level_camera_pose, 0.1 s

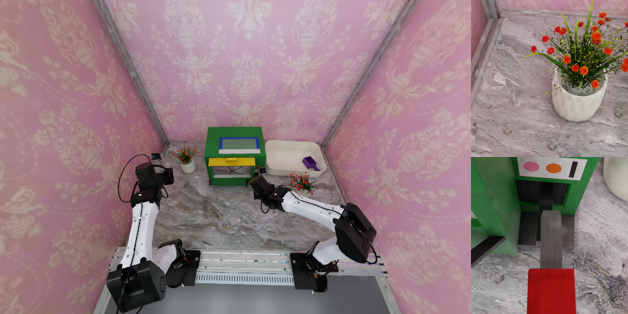R 134 762 412, -1 72 69, 100 -5 6, 23. L -335 651 441, -9 52 85, 99 0 11, 50. Camera 889, 0 78 63, 100 0 0
R534690353499572569600495506023 L416663360491552585599500511050

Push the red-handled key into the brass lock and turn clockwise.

R533687358497568574600499505000 L416663360490552585599500511050
